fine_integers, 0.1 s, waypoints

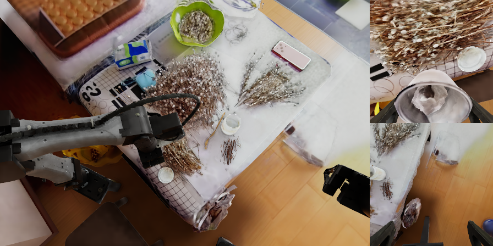R 280 -361 311, 47 -2 -88, -3 -100 1, 93. L 188 113 101, -1 2 -100, -69 -73 0, 85. Camera 95 -54 786, 31 15 -94, 43 -90 0
27980,-36122,31063,30324,-412,7596,9320,18753,11321,10074,-29072,11594,269,8459

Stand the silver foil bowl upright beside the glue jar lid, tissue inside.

27975,-36117,31060,30328,-411,7593,9320,16993,7746,10179,-28208,13575,93,8248
